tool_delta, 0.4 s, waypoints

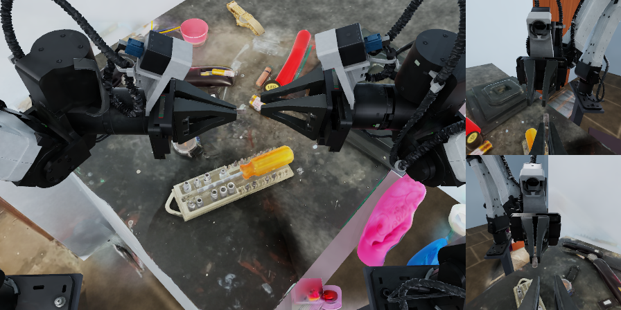R 53 372 289, -100 1 4, 4 2 100, 15. L -2 374 276, 100 4 2, 3 -3 -100, 4. Camera 569, 1 87 50, 100 -2 0

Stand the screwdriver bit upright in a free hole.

R498506443493480504499 L493504508509475497496
